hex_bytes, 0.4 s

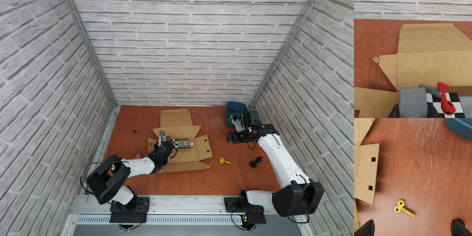R 335 698 424, -8 91 41, 98 0 18, 85. L -72 788 460, -3 42 91, 100 -1 4, 26. Camera 901, 1 78 63, 100 -1 0

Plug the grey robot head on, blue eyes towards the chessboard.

80080080080080080018879082C8347F58F4832CA9
